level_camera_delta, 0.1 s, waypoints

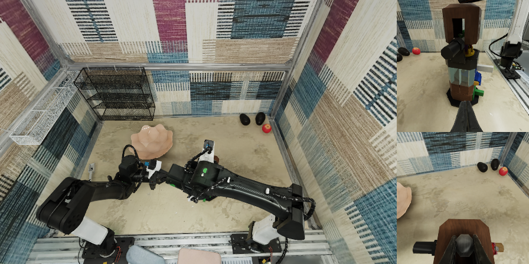R 33 611 368, 21 50 84, 97 0 -25, 20. L -123 738 366, 100 7 1, 1 1 -100, 0. Camera 893, -1 77 64, 100 1 0

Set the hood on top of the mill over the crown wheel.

R500508500499500500488 L500500500499500499500
